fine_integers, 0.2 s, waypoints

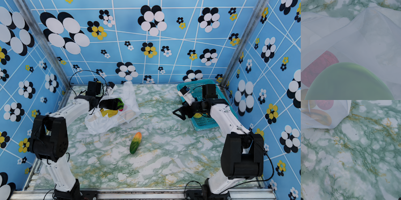R 393 -198 184, 42 65 -63, 75 -64 -17, 88. L 467 150 134, 47 -55 -69, -45 -82 35, 66. Camera -117 -46 879, 63 1 -77, 0 -100 -1
39347,-19760,18374,-22783,-9402,-9564,8805,46730,14972,13440,24698,-4463,8299,6564

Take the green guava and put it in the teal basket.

38394,-16021,22290,-19410,-13663,-12183,8838,42420,7900,18538,20567,-4648,7927,2538
